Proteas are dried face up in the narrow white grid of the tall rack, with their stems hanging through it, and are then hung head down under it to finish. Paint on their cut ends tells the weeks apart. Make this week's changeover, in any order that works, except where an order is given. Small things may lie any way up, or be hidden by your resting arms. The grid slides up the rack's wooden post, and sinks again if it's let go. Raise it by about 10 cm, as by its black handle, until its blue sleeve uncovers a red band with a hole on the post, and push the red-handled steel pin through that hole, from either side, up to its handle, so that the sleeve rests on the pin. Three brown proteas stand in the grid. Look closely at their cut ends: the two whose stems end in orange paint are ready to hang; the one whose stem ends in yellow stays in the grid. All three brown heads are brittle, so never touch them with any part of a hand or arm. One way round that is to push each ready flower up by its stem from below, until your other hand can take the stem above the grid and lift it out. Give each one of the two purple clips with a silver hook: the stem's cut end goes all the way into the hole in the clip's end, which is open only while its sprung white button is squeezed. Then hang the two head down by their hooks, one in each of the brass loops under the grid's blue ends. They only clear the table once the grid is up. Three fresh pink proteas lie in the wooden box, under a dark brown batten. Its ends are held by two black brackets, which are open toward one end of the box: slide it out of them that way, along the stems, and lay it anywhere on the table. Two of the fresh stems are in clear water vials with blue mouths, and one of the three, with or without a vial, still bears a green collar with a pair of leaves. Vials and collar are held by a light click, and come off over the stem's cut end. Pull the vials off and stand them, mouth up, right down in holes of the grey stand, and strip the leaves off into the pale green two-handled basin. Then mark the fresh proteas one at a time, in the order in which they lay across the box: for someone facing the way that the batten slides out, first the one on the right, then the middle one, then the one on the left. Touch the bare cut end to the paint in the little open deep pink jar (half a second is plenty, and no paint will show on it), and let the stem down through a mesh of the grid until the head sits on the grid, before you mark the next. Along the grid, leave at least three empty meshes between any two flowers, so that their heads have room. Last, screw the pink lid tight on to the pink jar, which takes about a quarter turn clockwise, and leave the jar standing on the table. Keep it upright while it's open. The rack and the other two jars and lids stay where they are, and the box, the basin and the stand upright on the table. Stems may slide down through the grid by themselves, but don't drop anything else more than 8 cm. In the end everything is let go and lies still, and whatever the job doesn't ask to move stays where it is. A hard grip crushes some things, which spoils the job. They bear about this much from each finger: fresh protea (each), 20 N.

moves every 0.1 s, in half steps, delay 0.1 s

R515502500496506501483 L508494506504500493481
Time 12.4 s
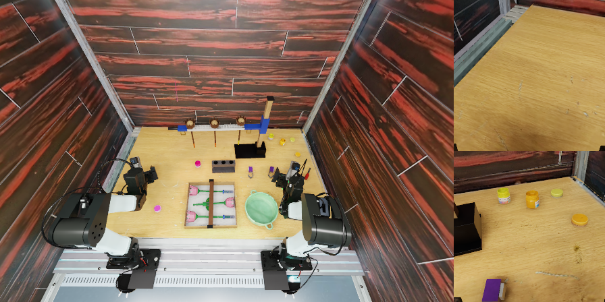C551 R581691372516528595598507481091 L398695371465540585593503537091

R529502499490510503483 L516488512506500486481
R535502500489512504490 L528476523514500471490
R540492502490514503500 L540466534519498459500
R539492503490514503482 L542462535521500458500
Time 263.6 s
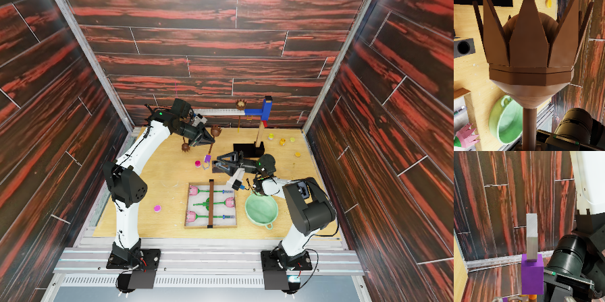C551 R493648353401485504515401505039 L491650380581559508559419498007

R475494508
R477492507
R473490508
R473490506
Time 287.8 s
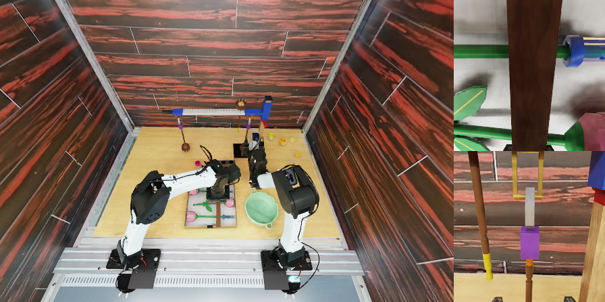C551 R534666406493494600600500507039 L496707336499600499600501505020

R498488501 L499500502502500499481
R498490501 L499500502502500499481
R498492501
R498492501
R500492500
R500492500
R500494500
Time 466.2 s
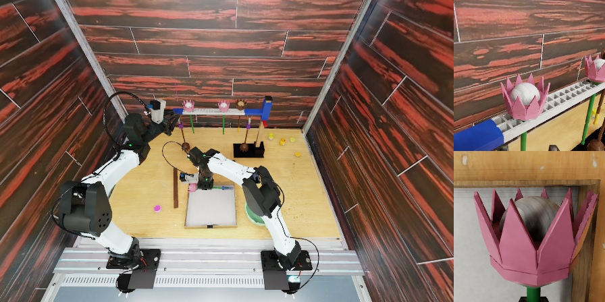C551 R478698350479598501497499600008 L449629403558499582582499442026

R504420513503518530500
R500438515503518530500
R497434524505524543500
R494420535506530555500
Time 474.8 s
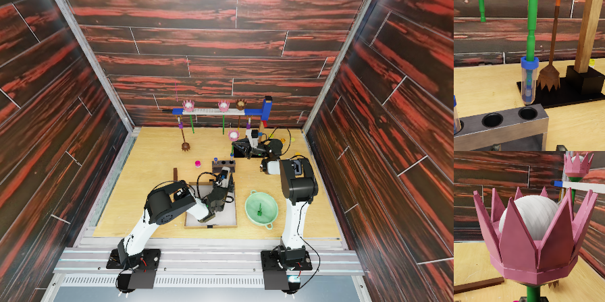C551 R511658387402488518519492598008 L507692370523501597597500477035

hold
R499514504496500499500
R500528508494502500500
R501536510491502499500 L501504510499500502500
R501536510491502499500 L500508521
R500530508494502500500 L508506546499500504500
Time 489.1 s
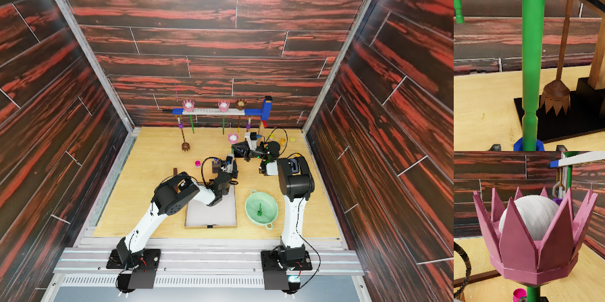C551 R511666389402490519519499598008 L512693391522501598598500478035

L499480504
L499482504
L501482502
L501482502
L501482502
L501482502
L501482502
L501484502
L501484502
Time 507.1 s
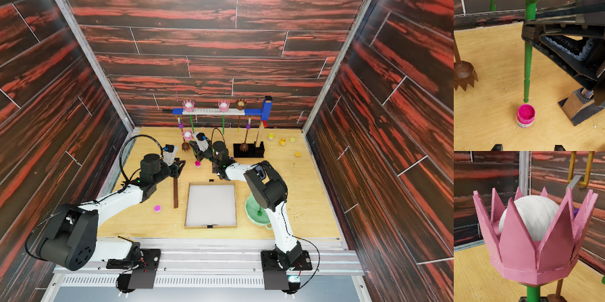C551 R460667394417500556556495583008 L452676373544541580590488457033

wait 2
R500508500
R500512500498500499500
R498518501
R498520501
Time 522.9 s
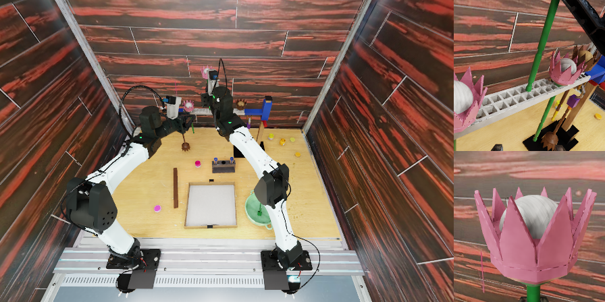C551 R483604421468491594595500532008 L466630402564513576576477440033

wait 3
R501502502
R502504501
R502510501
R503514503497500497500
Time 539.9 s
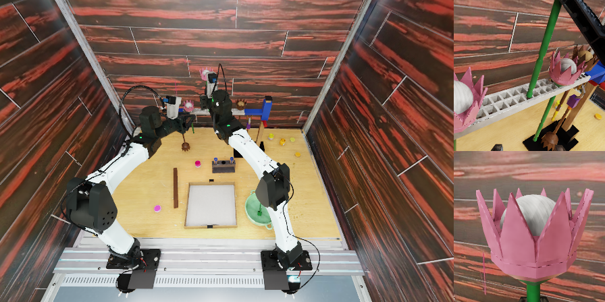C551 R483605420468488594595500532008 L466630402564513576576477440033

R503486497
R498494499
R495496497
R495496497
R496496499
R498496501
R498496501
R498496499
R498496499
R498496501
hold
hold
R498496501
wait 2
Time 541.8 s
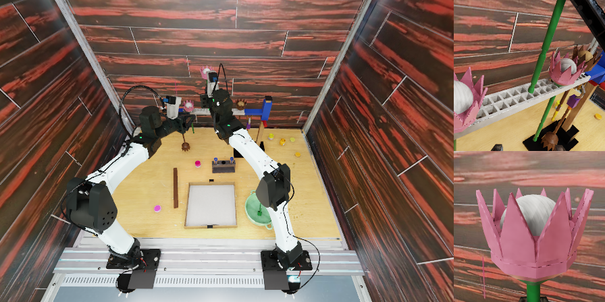C551 R483603420469486594595501532008 L466630402564513576576477440033

R499504502
R499504502
R499510502498498499500
R497516503
R495522504495500497500
R493528504494500495500
R495528506494500495500
R496534507493500496500
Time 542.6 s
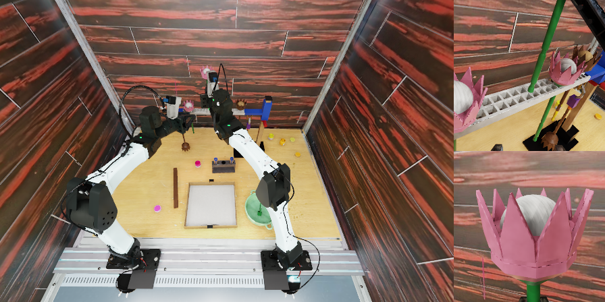C551 R483604420469486594595500532008 L466630402564513576576477440033

R494538508492500494500
R494536506492500494500
R494538506492500494500
R494542508492500494500
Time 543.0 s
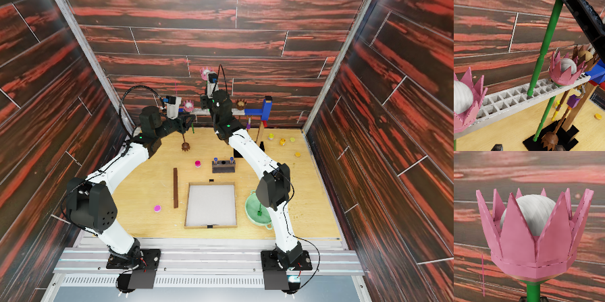C551 R483605420469487594595500531008 L466630402564513576576477440033

R494542508492500494500
R495538506492500494500
R494546508489500493500
R494544506489500493500
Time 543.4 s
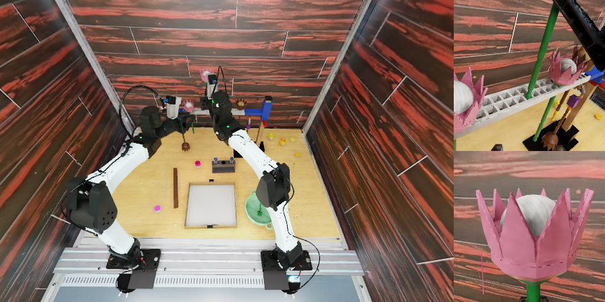C551 R483607420469488594595500531008 L466630402564513576576477440033

R495534506492500494500
R497526503493500496500
R497520503495500497500
R497518503495500497500
R497518503495500497500
R497518503495500497500
R497518503495498497500
R497518503495498497500
R497518503495498497500
R494518502495498497500
R494520502495498497500
R494518502495498497500
R497518503495498497500
R497518503495500497500
R496518501495500497500
R496518501495498497500
R497518503495498497500
R497518503495498497500
R496516501
R496516501495500497500
R496516501
R497516503
R497516503
R497516503
R497516503
R497516503
R497516503
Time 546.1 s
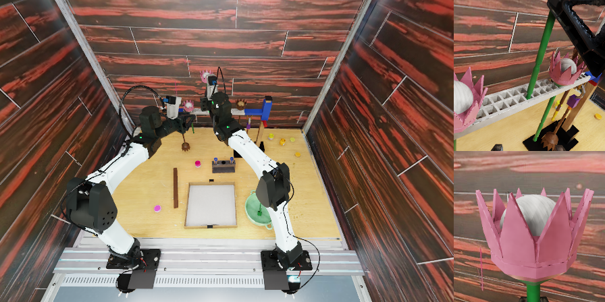C551 R483608421469489594595499531008 L466630402564513576576477440033

R496514501
R496512501
R498508501
R498508501
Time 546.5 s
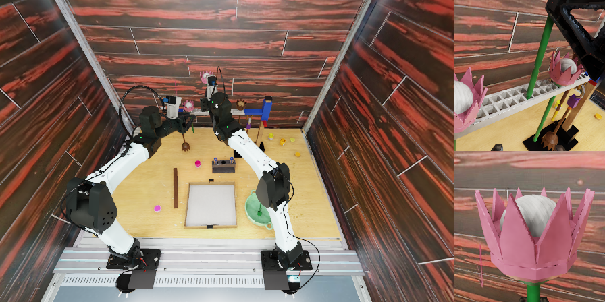C551 R483609421469490595595499531008 L466630402564513576576477440033

R498508501
R500520500502500499500 L490500488
R499532498505500503500 L480498477
R503544495507500504500 L469500459498500501523
R507524488516500510500 L458496446498500501523
R509496483521500513500 L472496448497500503512
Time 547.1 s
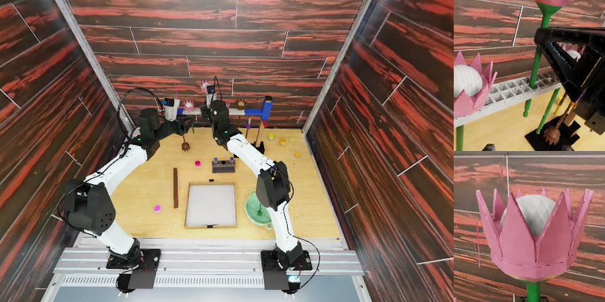C551 R482624422469496595595497531008 L462632399563515577577476442056

R509486483521500514500 L487508456494502506500
R509482483519500513500 L501534470489502512500
R507490481516500512500 L505558475482500516500
R507482483514500510500 L504566480480496517500
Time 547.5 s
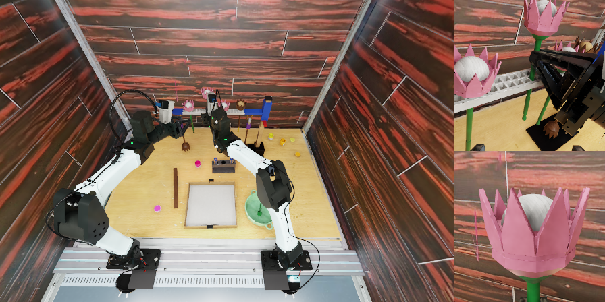C551 R482631421469493595595498531008 L460633395562518577578476443056

R505472484514500510500 L504562480481496518500
R505458484514498510500 L506558479482496518500
R506456486513498509500 L504556480482496518500
R504456486512500507519 L502560480481494518500
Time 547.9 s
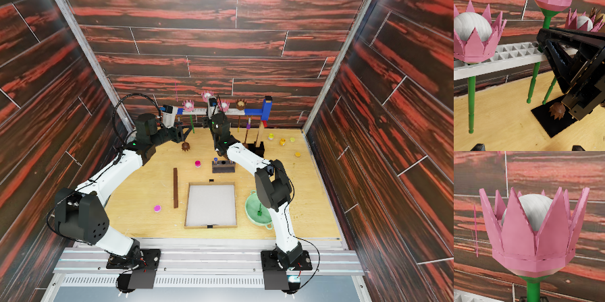C551 R482633421469492595595499531008 L461640394558528576581477447056

R504456486511500507519 L502566480481494518500
R504458486511498507511 L504566480481496518500
R504458486511498507500 L503564482481496518500
R504458486511498507500 L503570482479496519500
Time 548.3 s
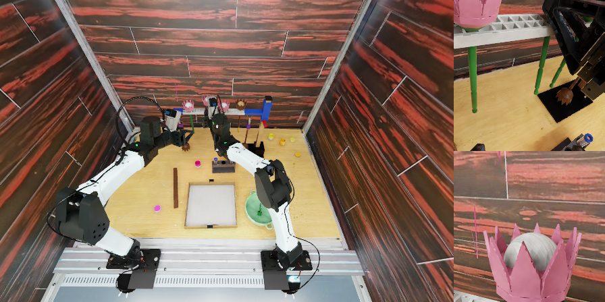C551 R483632421469491595595499531025 L461647392554538576584478451056

R504458486511498507500 L504578484477494522500
R508460472511498507500 L504578484477496522500
R514460458511498507500 L504574484479496519500
R521462437508500506500 L502574485479496519500
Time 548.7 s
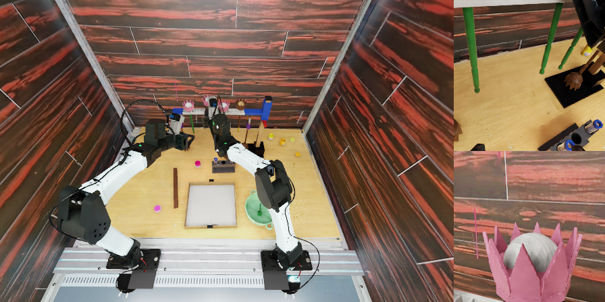C551 R484632419469491595595499531025 L461654391549547574587480455056

R521460425509500508500 L501578483477494522500
R522462420511500507500 L503578482477496520500
R524466422511500507500 L501572483479496519500
R522476441508502506500 L501572483479496519500
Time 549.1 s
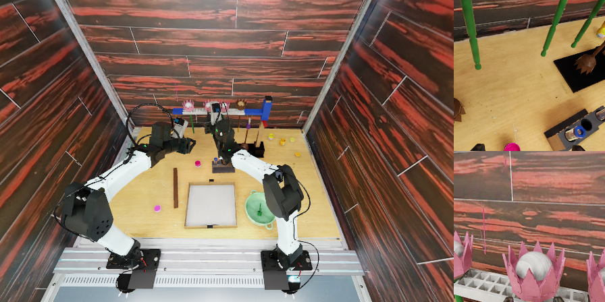C551 R487629407468488594595500532025 L462662390543556571590483459056

R518488457 L501574483477494522500
R510492478 L503572482477496522500
R505500488 L501564483479496519500
R501500496 L500558485481494518500
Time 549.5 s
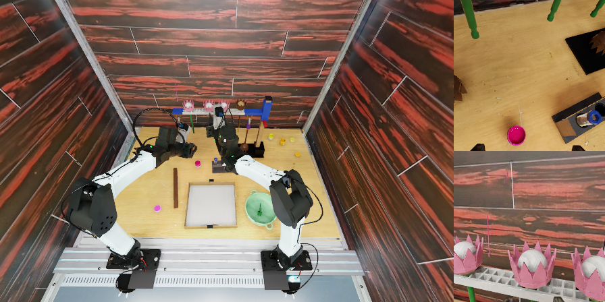C551 R489627402469486594595501531025 L462672388536566565592487463056

R501500496 L500554487481494518500
R501500496 L502554487481494518500
R501500496 L502554485480494517500
R501500496 L499554484480492517500
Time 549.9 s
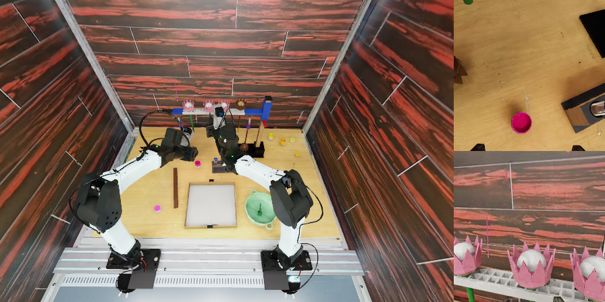C551 R489627402469485594595501531025 L462679388529574561594491466056

R501500496 L499556484480492517500
R499500496 L501556483480492517500
L499552484482494516500
L499544484484494515500
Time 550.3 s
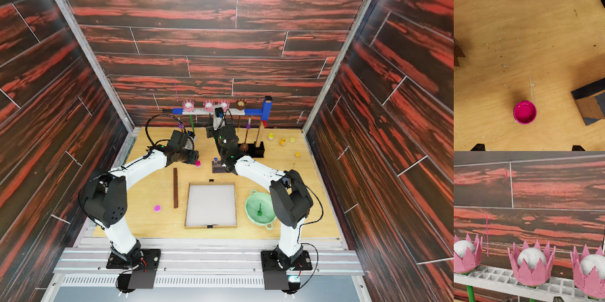C551 R489627402469486594595501531025 L462687387523580556595495469056

L498534486485494513500
L500530487487494512500
L500526487488496510500
L500528485488496510500
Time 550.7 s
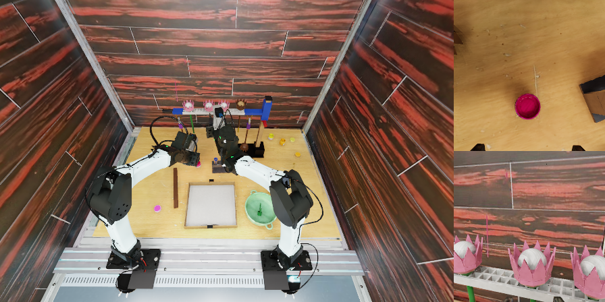C551 R489627401470485594595501531025 L463690386518583553596498471056

L497528484488496510500
L500528485488496510500
L500522487490498507500
L500516487492498507500
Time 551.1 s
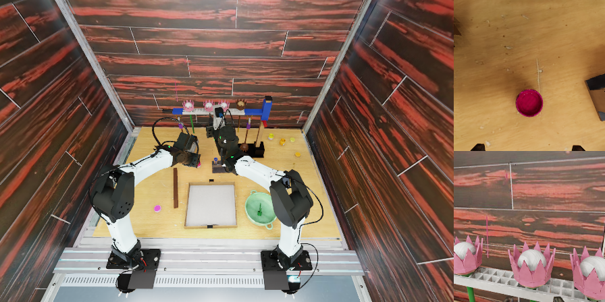C551 R489627401470485594595501531025 L462693386516585551596499472056

L498512488494498506500
L498510488493500504500
L501508489493500504500
L501508489493500504500
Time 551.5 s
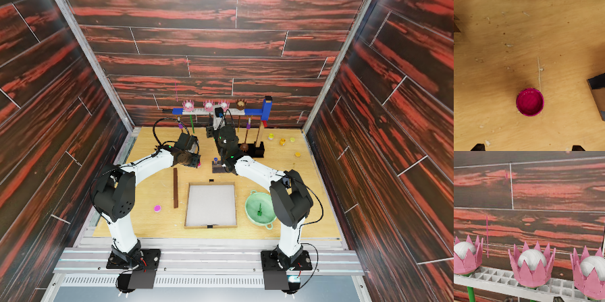C551 R489627401470485594595501531025 L462693386515585551596499473056

L501508489493500504500
L500512487493500504500
L500514487493500504500
L500512487493500504500
L500512487493500504500
L500512487493500504500
L500514487493500504500
L500512487493500504500
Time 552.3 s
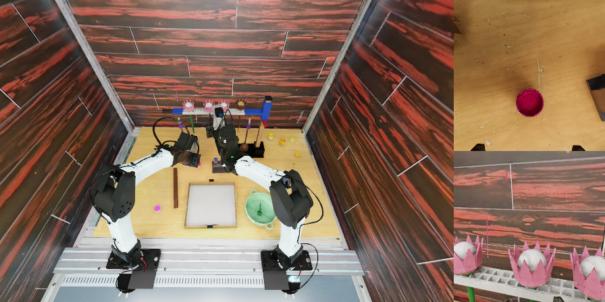C551 R489627401470485594595501531025 L462693386515585550596499473056

L501512489495500504500
L501510489495500504500
L501508491
L500508492
L500508492
L500508492
L500508492
L500508492
L500508492
L500508492
L500508494
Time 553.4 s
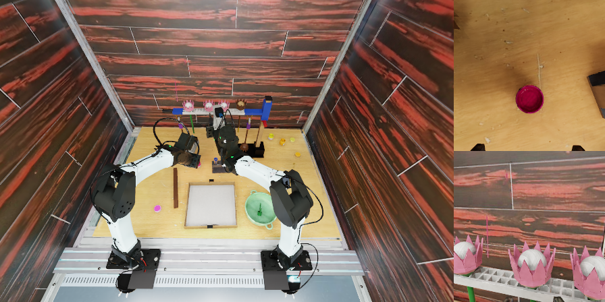C551 R489627401470485594595501531025 L462694385514586549596500473056

L501506496
hold
hold
hold
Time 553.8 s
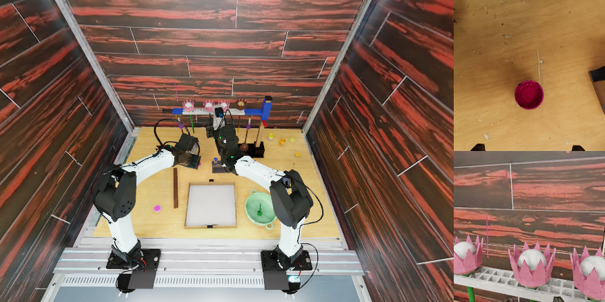C551 R489627401470485594595501531025 L462694384514587548596500473056

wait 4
L500510506
L500520513
L504540526
L507550536
L507538536
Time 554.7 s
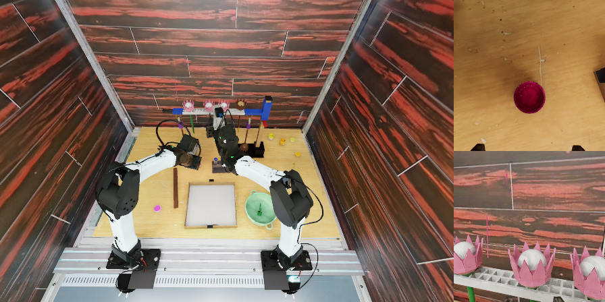C551 R489627401470485594595501531025 L463700386512588546596501473056

L506528534506500498500
L506516534509500495500
L507514536509500495500
L504510526508500498500
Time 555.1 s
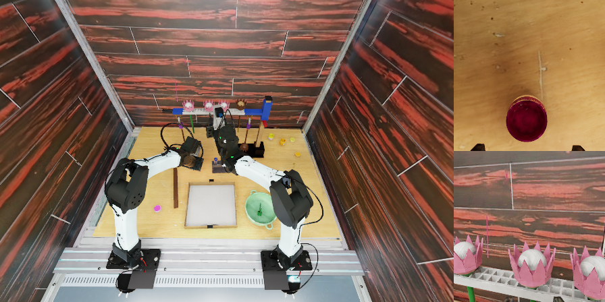C551 R489627401470485594595501531025 L464706389512588546596501473056

L503510522506500498500
L500508521506500498500
L499508523506500498500
L499512523
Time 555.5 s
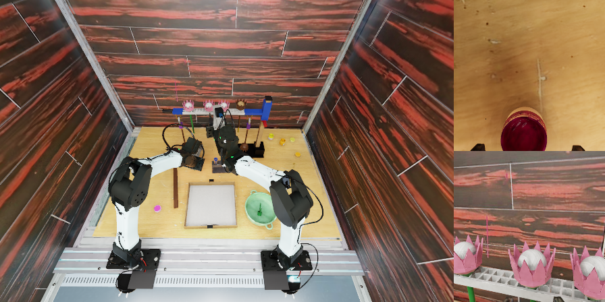C551 R489627401470485594595501531025 L465709390513588547596501473056

L500508519
L498506520
L498506520
L497504518
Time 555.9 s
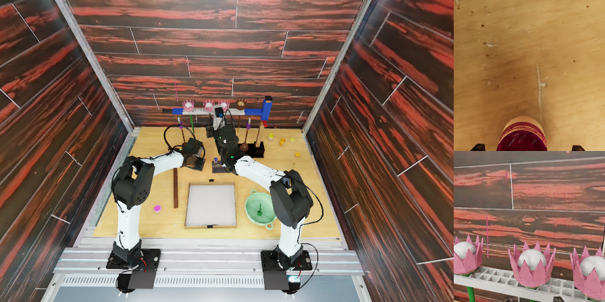C551 R489627401470485594595501531025 L466711392513588547596501473056

L496504516
L493500512
L495498512
L495496512
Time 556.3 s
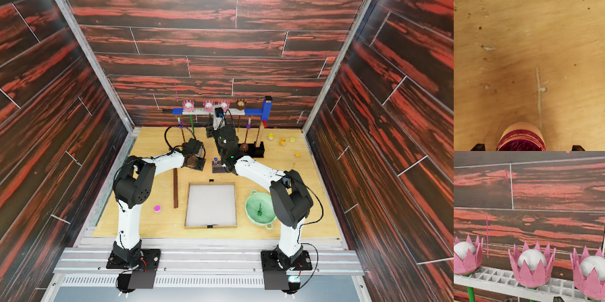C551 R489627401470485594595501531025 L466711392513587547596501473056

L493496511
L493498511
L493498511
L493498511
L493498511
L493498511
L495498510
L493498511
L494498508
L492500509
L492500509
L492500507
L492500507
L494500506
L492500507
L492500507
L492500507
L492500507
L492500507
L494500506
L497500503
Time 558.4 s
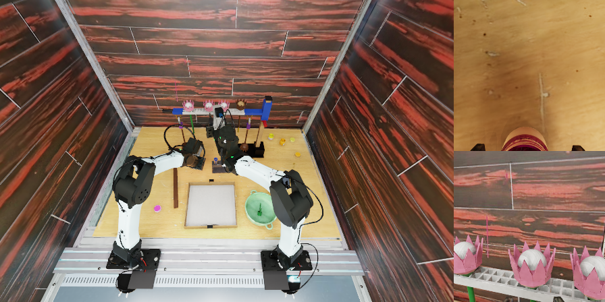C551 R489627401470485594595501531025 L465711394513587548596500474056

hold
hold
L501502498500502500460
L501502498500502500460
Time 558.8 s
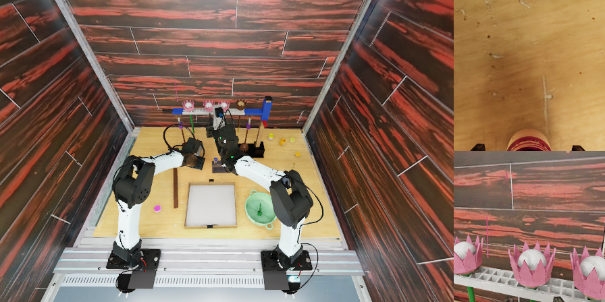C551 R489627401470485594595501531025 L465711394513587548596501473038

L501502498500502500462
L501502498500500500470
L501502498499500498470
L501502498499500498470
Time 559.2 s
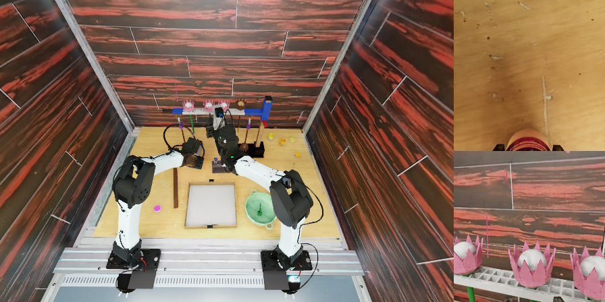C551 R489627401470485594595501531025 L465711394513586549596501473031

L501504496
L501504496
L501504496
L500504494
L500504494
L500504494
L500504494
L500504494
L500504494
L500504494
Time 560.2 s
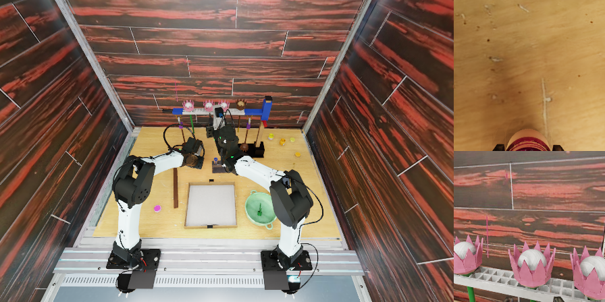C551 R489627401470485594595501531025 L465711394513586549596501473031

L499502496
L499502496
L499502496
L499502496
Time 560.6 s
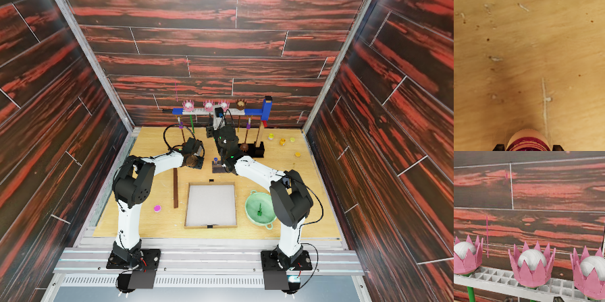C551 R489627401470485594595501531025 L465711394513586549596500473031

L499502496
L499502496
L499502496
L499502496
L499502496
L499502496
L499502496
L499502496
L499502496
L499502496
L499502496
R490510495500492500530 L496486493
R480522489500484500530 L493470490
R469536482502472501516 L488444483
R459540477506464505500 L485420479
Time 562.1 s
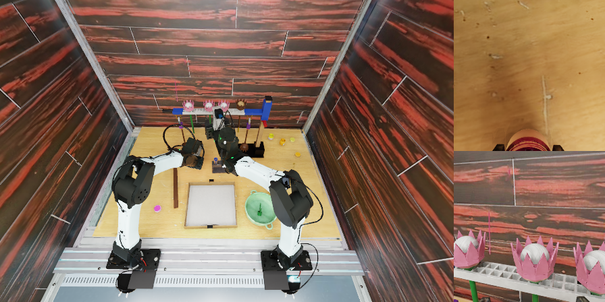C551 R487631400465487593594500535055 L465711392513587547596500473031

R460530479506466506500 L485392484
R466520483506470506500 L484378490506500500490
R474514491504480505500 L489400499508500500490
R472528492503478503500 L487398504508500500490
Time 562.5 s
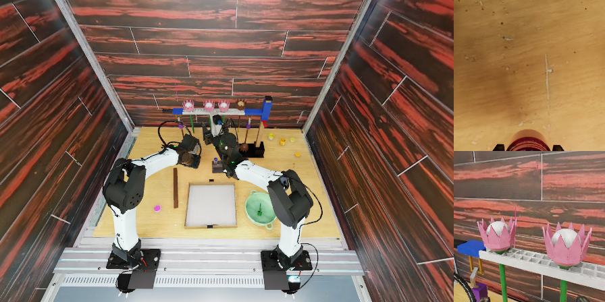C551 R483633396453483587588500548055 L462699388512588545596500474031

R469540493501476504500 L479398500508502500490
R469548493501476502500 L477394501508502500490
R469550495498478501500 L468382499510502499490
R474544496498480501500 L463378497512502498490
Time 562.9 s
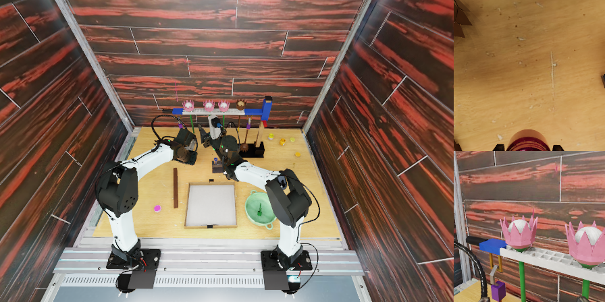C551 R479636394445481581583501556055 L458690387512589544597500474031

R479534498499482502500 L464390492510502499490
R474544496501478502500 L456398486510504499490
R468556491501474502500 L451406484508504500490
R468562491498472501500 L452418485508504500490
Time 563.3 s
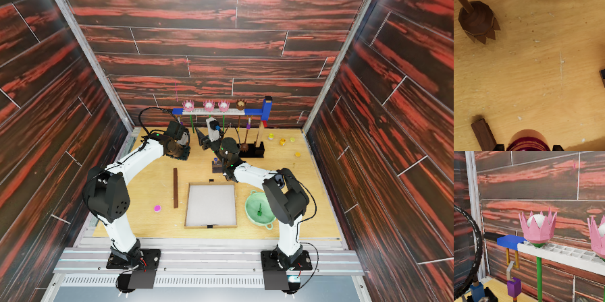C551 R475638392438479575577501564055 L450679384512589545597500475031

R470558490498474501500 L457428488510504499490
R469552488501472502500 L470436492510506499490
R467550487501470504500 L477442494510506499490
R469554487501470502500 L470440490511506501490
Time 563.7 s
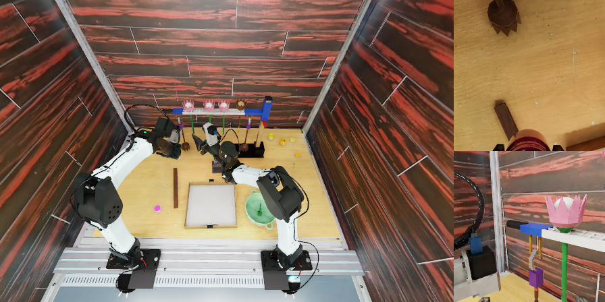C551 R470644389429478566568501573055 L444674382512589544597499475031

R471554488499472502500 L459432488511506501490
R471550488501472502500 L461430489513504500490
R471550486501470504500 L472434492513504500490
R469550487501470502500 L491448499510506499490
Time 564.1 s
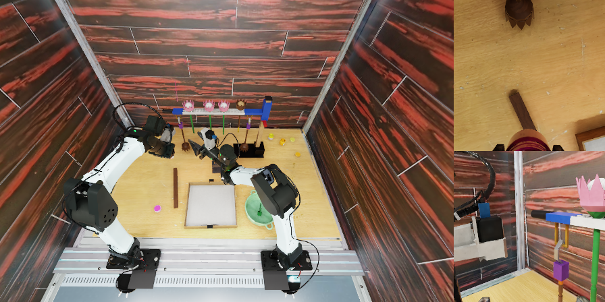C551 R465650386420478556557501582055 L437670379511589545597500476031

R471544488501472504500 L501456504510506499490
R471534488504472505500 L502458508512506498490
R471530488504470505500 L501458510513504500490
R468534485504470505500 L502458512513504500490
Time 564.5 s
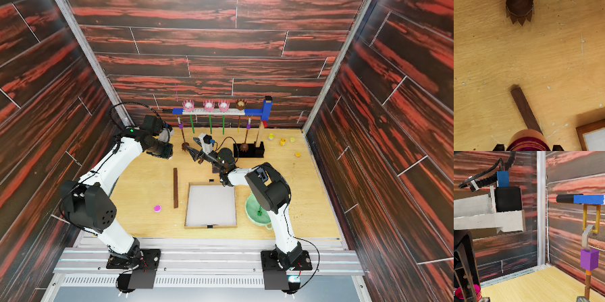C551 R461656383414476545546501589055 L437669378513589543597499474031

R466538483503470503500 L502458512513502500490
R468540483503470503500 L502458512515502500490
R468542483501470504500 L502458514515502500490
R469542482501472504500 L502458514515502500490
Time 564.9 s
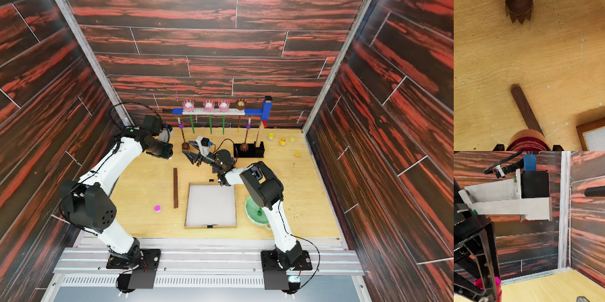C551 R456660381409474532533500594055 L437669378512589543597499474031

R472542483501474502500 L502458514515502500490
R477538486501476502500 L502458514515502500490
R479534487500480500500 L502458514515502500490
R482532489500482500500 L502460512513502500490
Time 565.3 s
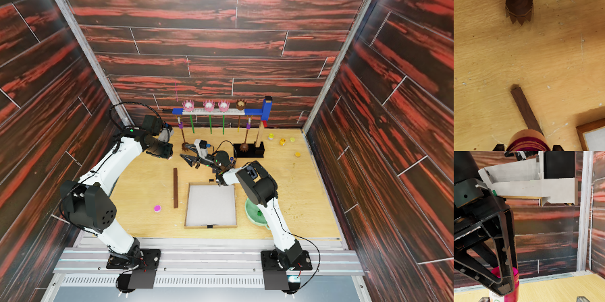C551 R453664379406472522523499597055 L437668378513589544597499474031

R485532492498486501500 L501468510510502499490
R483534493498486501500 L500482506506500500490
R483536493498486499500 L499496502
R481538493498486499500
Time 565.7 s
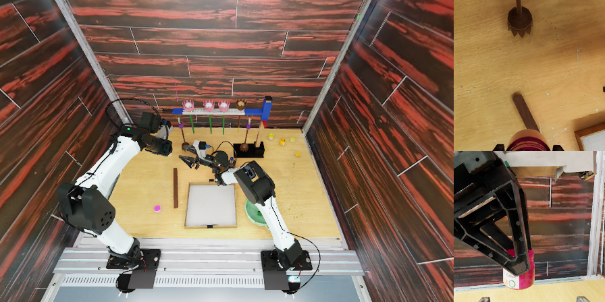C551 R452665377406471516517498598055 L437664379513587548596500473031

R486534494495490497500
R489530497495492497500
R491528499495494497500
R492526500495496497500
